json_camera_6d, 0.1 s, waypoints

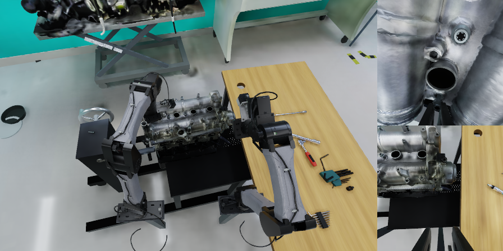R 195 -1 759, -9 -9 99, 98 -17 8, 27. L -172 -31 919, -11 38 92, 43 85 -31, 9. Camera 981, -2 -51 -86
{"right": {"position": [0.195, -0.001, 0.759], "rotation": [-0.163, -0.982, -0.100, 0.982, -0.171, 0.078], "gripper": 0.027}, "left": {"position": [-0.172, -0.031, 0.919], "rotation": [0.898, -0.356, 0.258, 0.425, 0.852, -0.306], "gripper": 0.009}}

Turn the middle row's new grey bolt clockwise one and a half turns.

{"right": {"position": [0.195, -0.001, 0.759], "rotation": [-0.165, -0.981, -0.106, 0.981, -0.174, 0.083], "gripper": 0.027}, "left": {"position": [-0.170, -0.031, 0.924], "rotation": [0.935, 0.353, -0.026, -0.333, 0.852, -0.403], "gripper": 0.006}}
